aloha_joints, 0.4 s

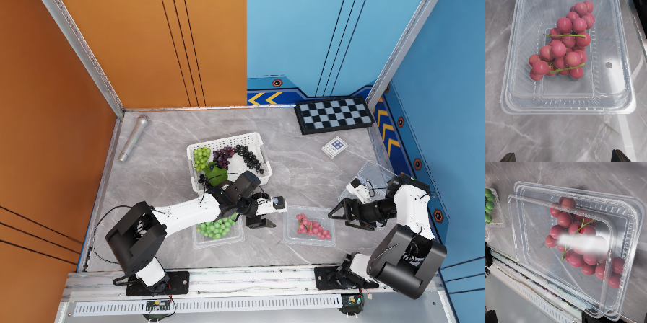R joints -32 76 50 -85 -37 -34, 159 -287 131, 6 67 -74, -7 -74 -67, 96. L joints -52 96 57 -12 31 32, 185 -74 105, -8 -73 -68, -99 10 1, 61. Camera -107 22 976, 50 0 -86, -3 -100 -1
[-0.916, 1.679, 0.986, -0.209, 0.534, 0.566, 0.62, -0.565, 1.331, 0.874, -1.485, -0.644, -0.596, 0.97]

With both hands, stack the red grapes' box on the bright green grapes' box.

[-0.947, 1.844, 0.921, 0.029, 0.516, 0.538, 0.61, -0.491, 1.386, 0.718, -1.212, -0.671, -0.490, 0.97]
